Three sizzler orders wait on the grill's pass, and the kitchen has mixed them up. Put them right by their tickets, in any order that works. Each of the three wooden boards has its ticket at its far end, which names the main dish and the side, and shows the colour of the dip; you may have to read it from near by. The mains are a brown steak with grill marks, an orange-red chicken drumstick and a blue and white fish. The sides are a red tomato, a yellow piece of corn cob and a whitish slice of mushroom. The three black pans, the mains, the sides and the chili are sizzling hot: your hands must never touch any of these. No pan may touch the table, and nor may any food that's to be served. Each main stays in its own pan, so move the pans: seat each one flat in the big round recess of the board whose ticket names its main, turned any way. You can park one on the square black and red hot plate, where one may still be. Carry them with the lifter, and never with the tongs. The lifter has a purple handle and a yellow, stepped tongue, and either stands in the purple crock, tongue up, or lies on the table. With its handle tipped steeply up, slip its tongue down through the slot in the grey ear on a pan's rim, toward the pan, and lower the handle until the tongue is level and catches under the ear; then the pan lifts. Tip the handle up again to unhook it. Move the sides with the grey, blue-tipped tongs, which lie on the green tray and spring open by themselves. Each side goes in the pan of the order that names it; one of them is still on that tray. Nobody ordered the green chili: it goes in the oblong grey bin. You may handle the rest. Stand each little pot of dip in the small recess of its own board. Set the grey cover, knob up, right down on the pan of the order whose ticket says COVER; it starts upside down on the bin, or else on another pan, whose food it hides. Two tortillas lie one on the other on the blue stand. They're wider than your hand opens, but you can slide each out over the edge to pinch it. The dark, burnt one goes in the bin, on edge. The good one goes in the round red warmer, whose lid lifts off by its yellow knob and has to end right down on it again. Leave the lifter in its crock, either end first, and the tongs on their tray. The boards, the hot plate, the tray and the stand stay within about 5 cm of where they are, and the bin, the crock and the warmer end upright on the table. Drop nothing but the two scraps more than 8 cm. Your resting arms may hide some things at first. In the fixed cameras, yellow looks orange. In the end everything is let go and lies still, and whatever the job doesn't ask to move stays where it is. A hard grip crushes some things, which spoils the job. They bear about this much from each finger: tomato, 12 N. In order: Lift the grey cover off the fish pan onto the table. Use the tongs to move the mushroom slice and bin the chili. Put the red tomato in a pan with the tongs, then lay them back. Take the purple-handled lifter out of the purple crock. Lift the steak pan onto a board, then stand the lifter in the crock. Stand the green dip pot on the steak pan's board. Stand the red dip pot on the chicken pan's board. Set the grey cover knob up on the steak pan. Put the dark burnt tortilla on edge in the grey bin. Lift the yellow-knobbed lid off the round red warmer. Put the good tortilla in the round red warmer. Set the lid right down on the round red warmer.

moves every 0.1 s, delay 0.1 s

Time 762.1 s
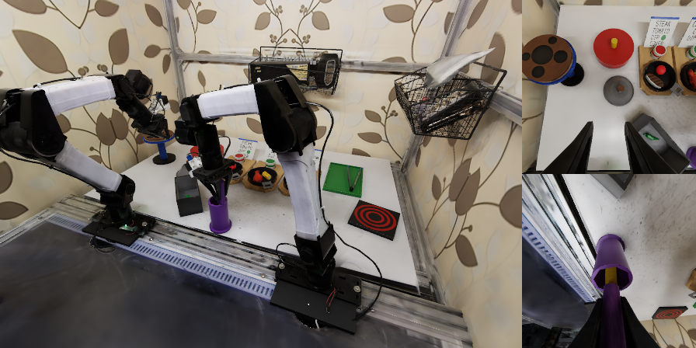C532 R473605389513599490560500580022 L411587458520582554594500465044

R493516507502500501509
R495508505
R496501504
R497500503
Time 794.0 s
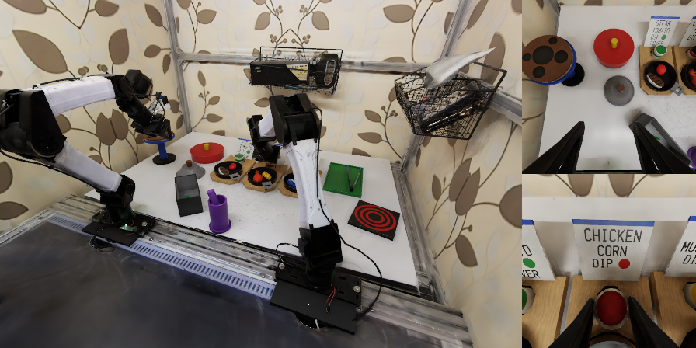C532 R512624481524573564594499465044 L411587458520582554594501465067

hold
R500498500500500500525 L503504502498501500500
R500497500500500500525 L506507504497501501500
R500494500500500500515 L513517510493502503485
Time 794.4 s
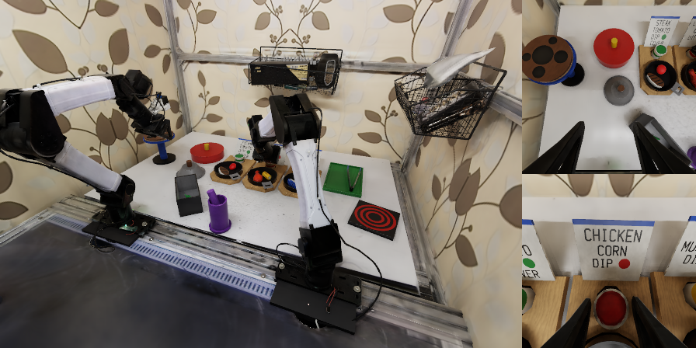C532 R512624481524573564594499465060 L411588458519582553594501465067

R500492501 L518524515490502504485
R499475502504500501500 L524534523486501506491
R499458503507500502500 L527540527483500508500
R499445503509500503500 L526538527484500508500
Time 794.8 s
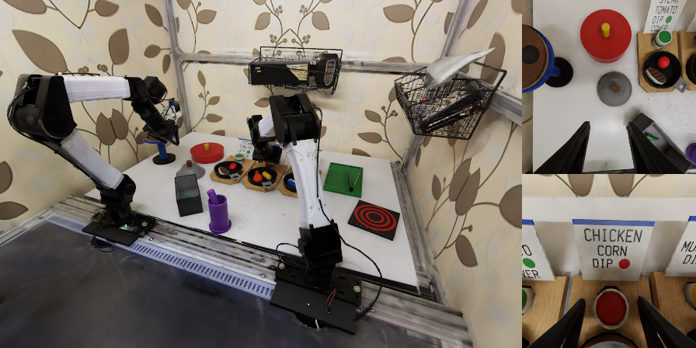C532 R512624481524573564594499465068 L418597462518590540592499460053

R499433504511500504500 L522534523486499507500
R500438501507500502500 L513523515491498505500
R501450498502500500500 L508515509494498504500
R508458486497500499500 L503509503497498503500
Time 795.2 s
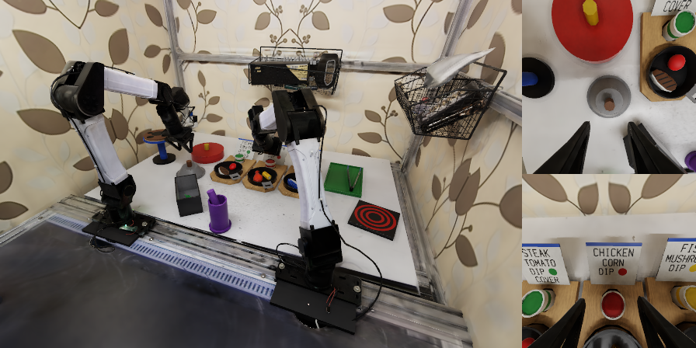C532 R512612482523569569594503466068 L426607470513596526591499458052

R515462473495500499500 L500505500498498502500
R526462453495500500500 L498505498498498502500
R535462440496500501500 L498504498498498502500
R541469429495500501500 L498505498498498502500
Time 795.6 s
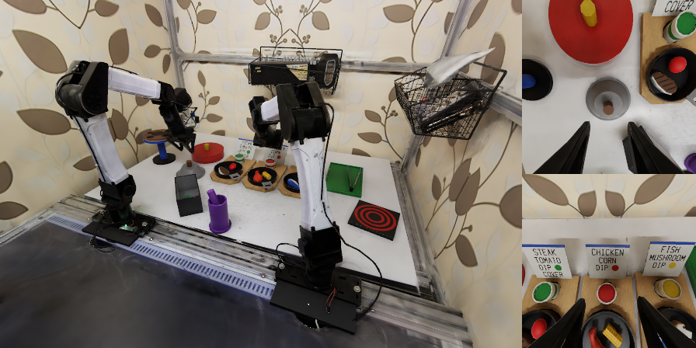C532 R515604475523571566594501466068 L427608471513596525591499458052

R545474428496500501500 L498505498498498502500
R543478427495499501500 L498504497498499502500
R541480427495498502500 L499503497
R539481428495497502500 L499502498
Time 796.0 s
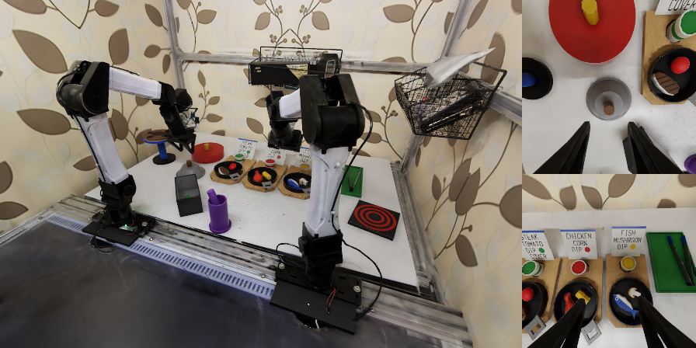C532 R529597452524574563593501463068 L427608471512596525591499459052

R539483426494496502500 L499502498
R537486424493496501500 L499501498
R535488423493496501500 L499500498
R531492426492495501500
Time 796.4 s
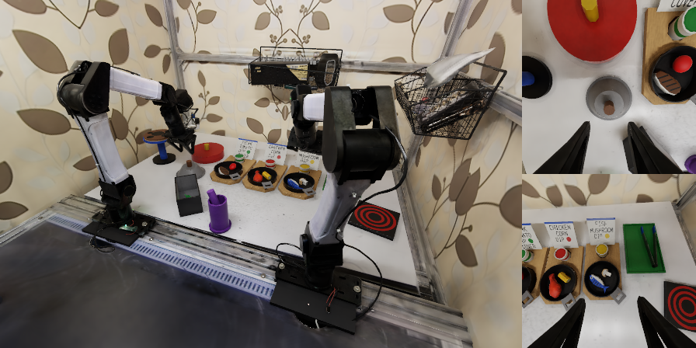C532 R543589431524575562592502462068 L426609471511597524591500459052

R528495429491494501500
R521498440491494501500
R514502448491493501500
R505509462490492502500
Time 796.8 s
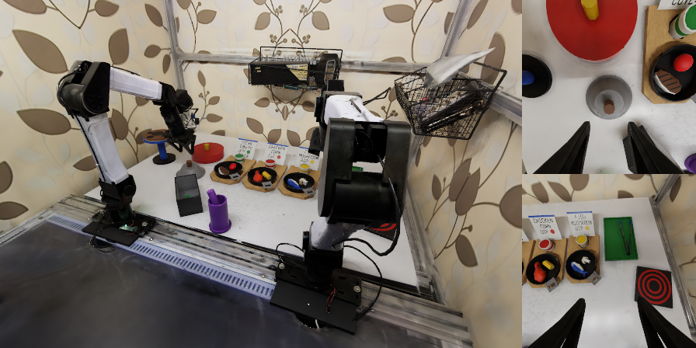C532 R555584412526576559591501459068 L426609470511597523591500459052

R501514473490493503500
R496513483492493503500
R494510488494495503500
R494507491496496503500
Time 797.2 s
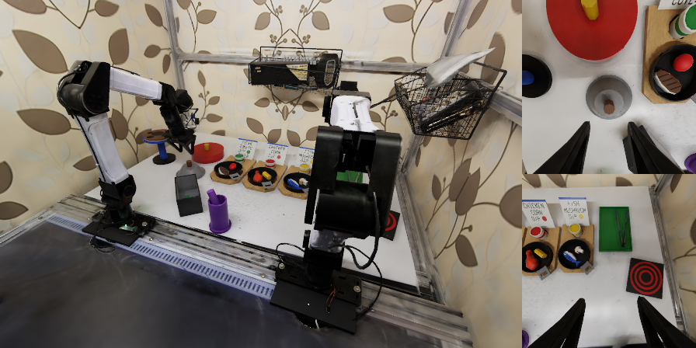C532 R558585406523580555593499462068 L426609470510597523591500459052

R495505492497497502500
R496504493498497502500
R496503493498498502500
R497503494
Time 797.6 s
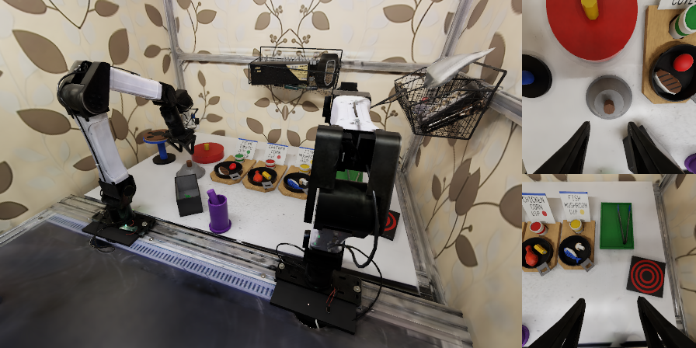C532 R557586405522582553593499464068 L426609470510597523591500459052

R497502496
R499500497
hold
hold
